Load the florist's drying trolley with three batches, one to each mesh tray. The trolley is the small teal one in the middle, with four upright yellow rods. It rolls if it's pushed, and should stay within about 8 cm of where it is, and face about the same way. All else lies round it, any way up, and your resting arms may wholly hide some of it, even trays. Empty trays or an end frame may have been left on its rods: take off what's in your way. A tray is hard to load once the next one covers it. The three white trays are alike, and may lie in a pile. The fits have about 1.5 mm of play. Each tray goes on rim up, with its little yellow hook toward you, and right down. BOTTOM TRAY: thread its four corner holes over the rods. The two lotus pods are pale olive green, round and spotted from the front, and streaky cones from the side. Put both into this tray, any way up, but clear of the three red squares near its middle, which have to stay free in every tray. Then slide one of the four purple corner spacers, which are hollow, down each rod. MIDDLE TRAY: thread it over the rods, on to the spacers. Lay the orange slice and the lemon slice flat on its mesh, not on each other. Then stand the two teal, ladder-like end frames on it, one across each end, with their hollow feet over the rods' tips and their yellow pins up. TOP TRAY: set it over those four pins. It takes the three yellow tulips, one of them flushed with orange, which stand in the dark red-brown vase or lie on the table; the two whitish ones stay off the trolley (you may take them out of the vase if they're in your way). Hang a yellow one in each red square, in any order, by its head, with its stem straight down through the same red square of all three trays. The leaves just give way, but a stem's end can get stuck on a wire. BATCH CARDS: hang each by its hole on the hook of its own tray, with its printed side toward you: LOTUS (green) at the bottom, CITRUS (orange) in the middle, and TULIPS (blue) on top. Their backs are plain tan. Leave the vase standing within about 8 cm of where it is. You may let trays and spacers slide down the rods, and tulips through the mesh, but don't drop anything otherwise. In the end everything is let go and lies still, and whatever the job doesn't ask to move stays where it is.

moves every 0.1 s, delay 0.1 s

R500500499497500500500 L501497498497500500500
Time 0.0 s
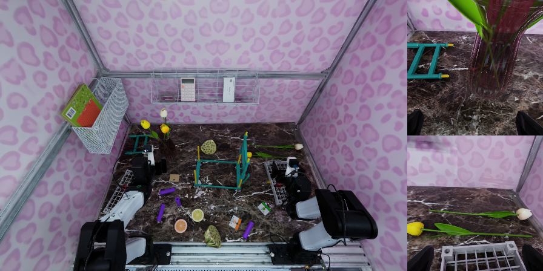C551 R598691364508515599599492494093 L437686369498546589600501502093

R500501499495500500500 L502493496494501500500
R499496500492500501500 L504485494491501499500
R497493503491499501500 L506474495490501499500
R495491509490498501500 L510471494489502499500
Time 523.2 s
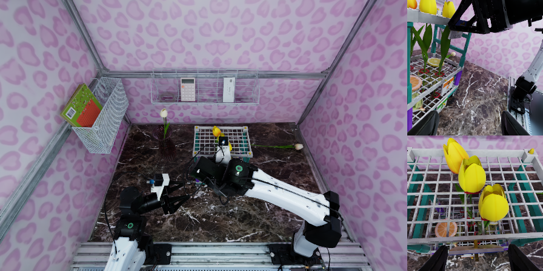C551 R518645342509556582600495493063 L483660318593503536535472410064

R503497490499501498500
R503493482498500497500
R503491476497499496500
R505490478495494496500
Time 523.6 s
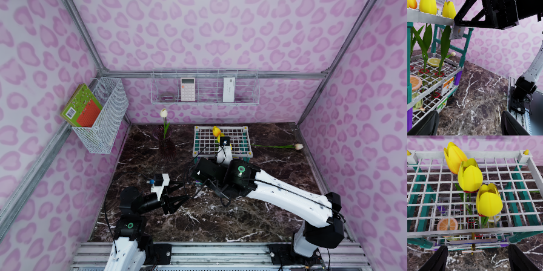C551 R518642339508557582600496493063 L483660318593503536535472410064

R508492482492490495500
R520491488491487496500
R531484490490483499500
R529486493493485500500
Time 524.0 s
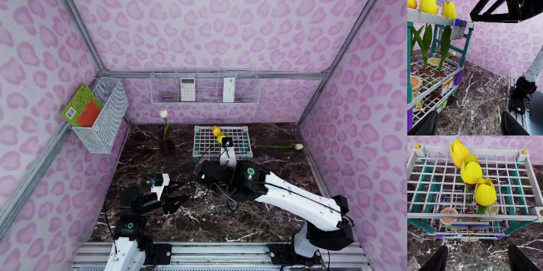C551 R521637333503561579600495501063 L483660318593503536535472410064

R529490494495484500500
R523497493496481499500
R519502494496481498500
R520497493498482500500
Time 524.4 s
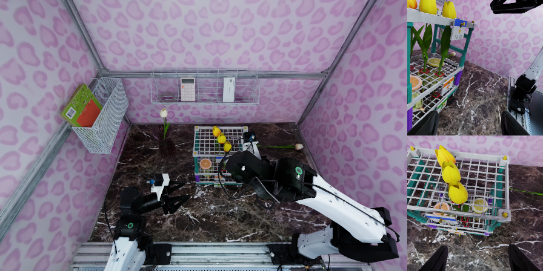C551 R535631331492564576599498513063 L483660318593503536535472410064

R516495492501483501500
R513498492501484500500
R508500494501486500500
R504501497501489500500
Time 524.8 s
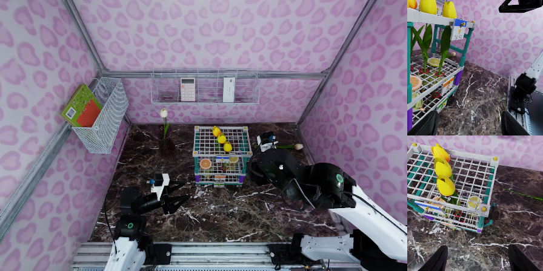C551 R545628328482563576597500524063 L483660318593503536535472410064

R500504498501491500500
R498505498501493500500
R498504499501495501500
R498503500501496501500
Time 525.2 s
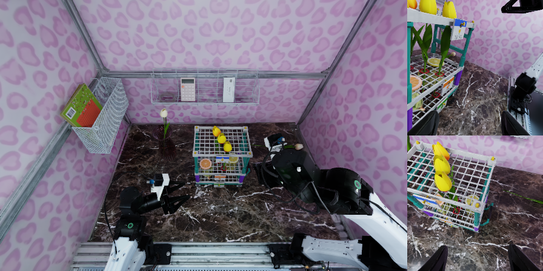C551 R549627327478562575596500529063 L483660318593503536535472410064

R499503501501496501500
R499503500501496501500
R498504500501496501500
R494503501500496501500
